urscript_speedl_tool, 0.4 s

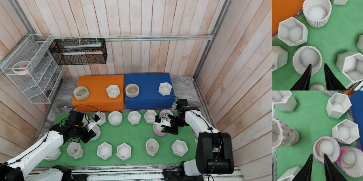R 151 805 371, -53 85 8, 12 -2 99, 30. L -268 811 349, 31 89 33, 73 0 -68, 30. Camera 885, -1 77 64, 100 1 0

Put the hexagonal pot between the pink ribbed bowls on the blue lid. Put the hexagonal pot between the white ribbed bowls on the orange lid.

speedl(in_tool([0.044, 0.079, 0.027, 0.02, 0.00, -0.01]), a=5) # right
rq_move(170) # right
speedl(in_tool([0.069, -0.050, 0.037, -0.05, -0.01, 0.06]), a=5) # left
rq_move(170) # left
